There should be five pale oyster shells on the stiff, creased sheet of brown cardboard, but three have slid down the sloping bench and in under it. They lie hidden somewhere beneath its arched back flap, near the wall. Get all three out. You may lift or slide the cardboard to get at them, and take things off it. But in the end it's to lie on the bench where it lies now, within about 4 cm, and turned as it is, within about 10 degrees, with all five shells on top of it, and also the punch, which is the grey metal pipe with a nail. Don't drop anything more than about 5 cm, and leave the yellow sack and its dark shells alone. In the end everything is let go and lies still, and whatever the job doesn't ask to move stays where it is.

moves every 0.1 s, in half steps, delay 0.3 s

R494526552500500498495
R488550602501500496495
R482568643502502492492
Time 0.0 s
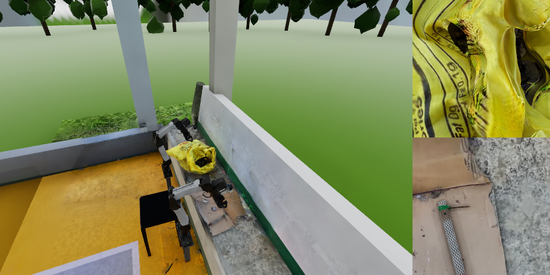C534 R534785466544588518535502406094 L468781654547586517532501405095

R490560645505510487492
R501554639506520481492
R509552638508524479492
R511558643508524479492
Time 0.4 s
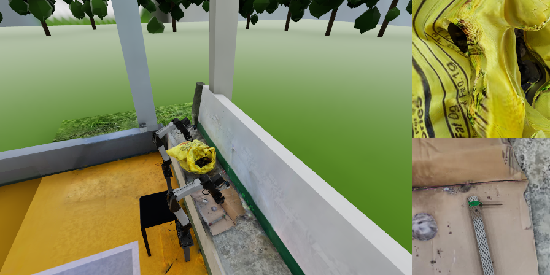C534 R528797487540589520543501410084 L468781654547586517532501405095

R512564647508522481492
R509562649508520481492
R509560651510520482492
R505558652510518482492
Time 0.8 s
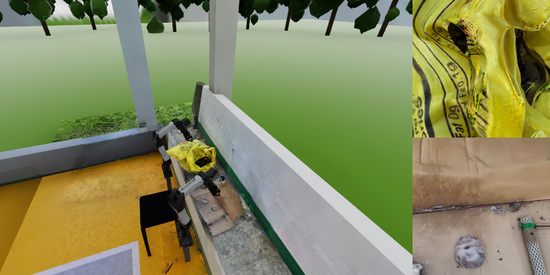C534 R525809510545587519542498409072 L468781654547586517532501405095

R504550656512516480492
R505540662514514478492
R505540662514514480492
R501546659512512480492
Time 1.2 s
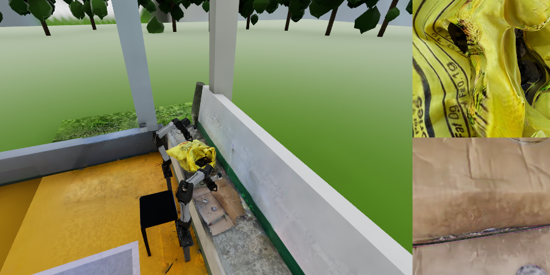C534 R523824534549586516539495408060 L468781654547586517532501405095

R498552657510512482492
R494554646507510483492
R491552637505510485492
R491548606503508484492
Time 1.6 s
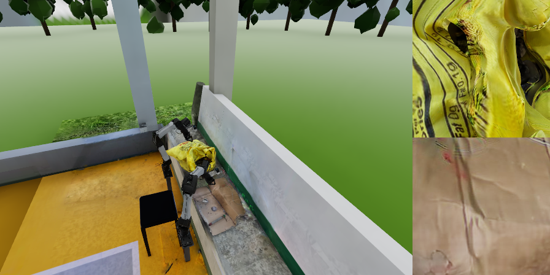C534 R522835561555582518537496407048 L468781654547586517532501405095

R491546578499508485492
R488546553494508487492
R489544547494508487492
R493530523494506489492
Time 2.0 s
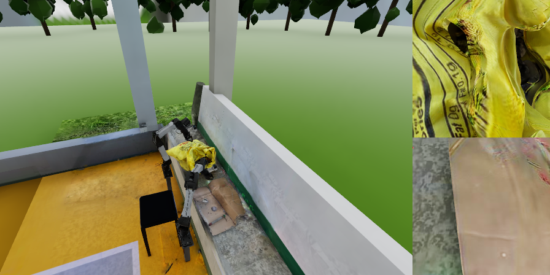C534 R520845583559578521535499406036 L468781654547586517532501405095

R496518501494504491492
R500504488493504493492
R504498491493504493492
R502498490495504493492
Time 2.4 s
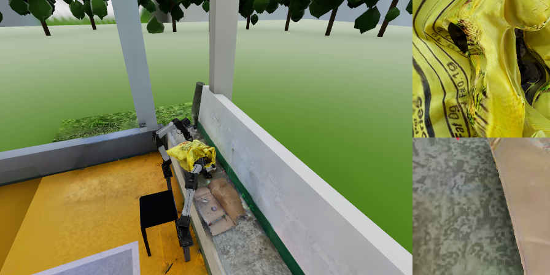C534 R518851590562576521534498406024 L468781654547586517532501405095

R502498490495504493492
R502500492495504493493
R502500492495502495494
R502500492495502495495
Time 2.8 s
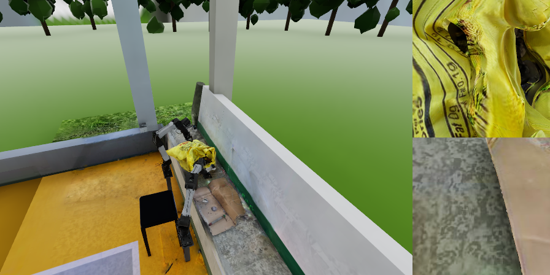C534 R518851589562575520533498406013 L468781654547586517532501405095

R500500492495502495495
R500500492495502495500
R500500492495502495500
R500500492495502495500
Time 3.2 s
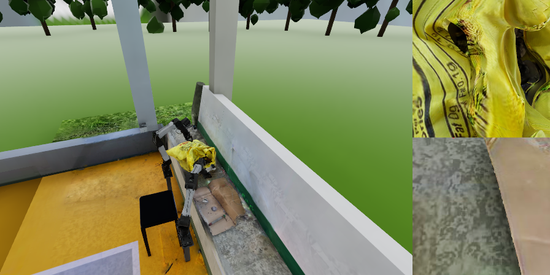C534 R518851589563575520533498406000 L468781654547586517532501405095

R500500492495502495500
R499500494495502495500
R499502496494502497500
hold
hold
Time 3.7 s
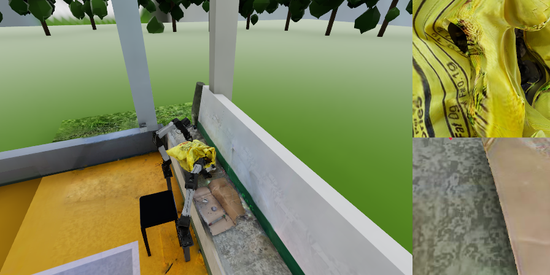C534 R519851589564575519533496406000 L468781654547586517532501405095

R500506498
R500506500
R500506500
R500504502
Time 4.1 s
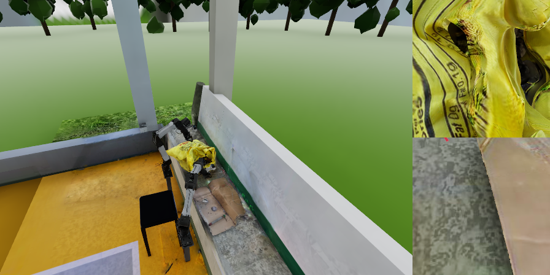C534 R519850588564574518532495405000 L468781654547586517532501405095

hold
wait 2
R500524502
R500542502
R500554500
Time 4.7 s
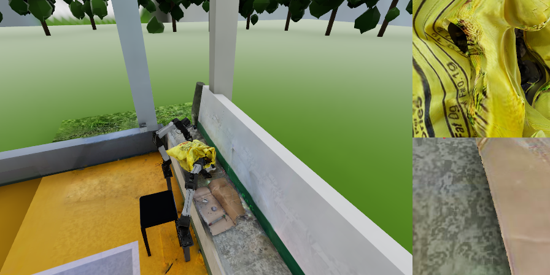C534 R519850588564575517532494405000 L468781654547586517532501405095

R501560496
R504550489498502500500
R509534485496502499500
R517518477492506500500
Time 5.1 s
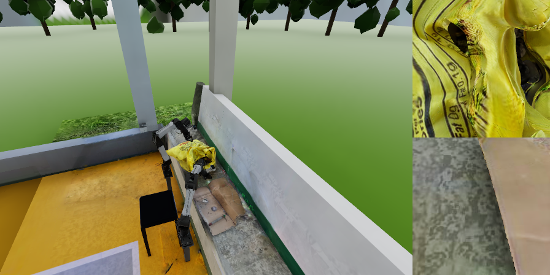C534 R519856588564575516532493405000 L468781654547586517532501405095

R523512466485510501500
R531512447479512504500
R539508434475514503500
R548504420471516504500
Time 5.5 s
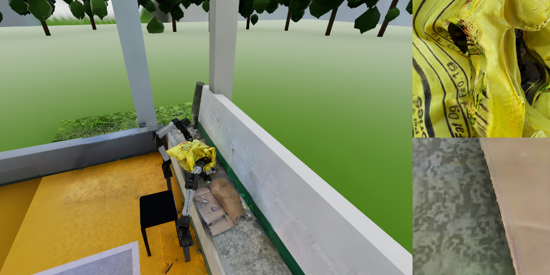C534 R518859586564575514531491405000 L468781654547586517532501405095

R552502414471518504500
R551506406467518504500
R550508402465518503500
R548506401464516505500
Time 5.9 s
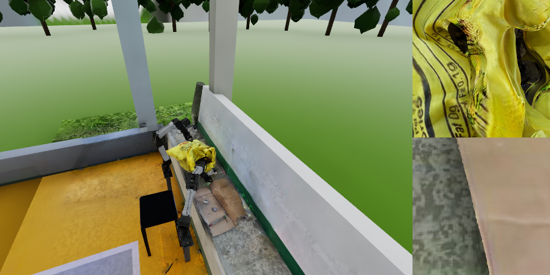C534 R523859579564577504526483405000 L468781654547586517532501405095

R546506399466516506500
R547508397470514508500
R545508397474514509500
R543502394477512512500
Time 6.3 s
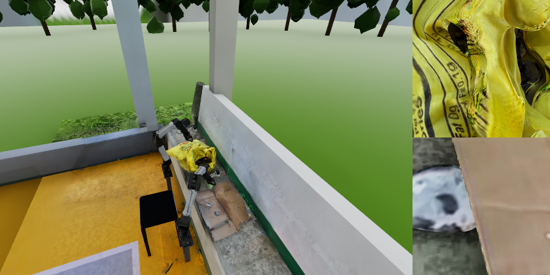C534 R529859569562578490520473406000 L468781654547586517532501405095

R544480403484508511500
R544464413492506511500
R542462421496506511500
R541466428498506512500
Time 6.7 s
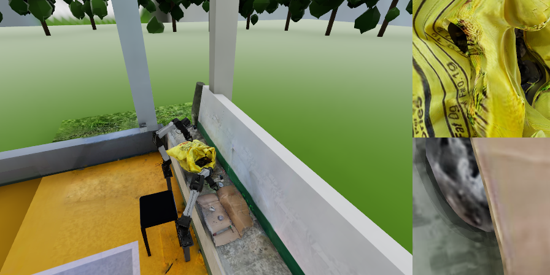C534 R535865555558578476515462409000 L468781654547586517532501405095

R541472428498506512500
R539476424497506514500
R538476422497504514500
R539472424497504514500
